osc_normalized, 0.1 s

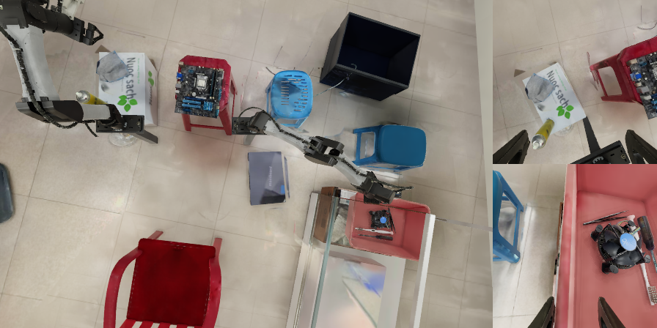R -344 -907 13, -29 -65 -71, -96 19 21, 42. L 259 291 306, 42 -20 -89, -42 -91 1, 92. Camera -250 -202 1093, 6 -7 -100, 0 -100 7

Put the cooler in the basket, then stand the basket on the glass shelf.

[0.009, 0.008, 0.051, 0.000, 0.000, 0.000, 0.10, 0.000, 0.000, 0.000, 0.000, 0.000, 0.000, -1.00]
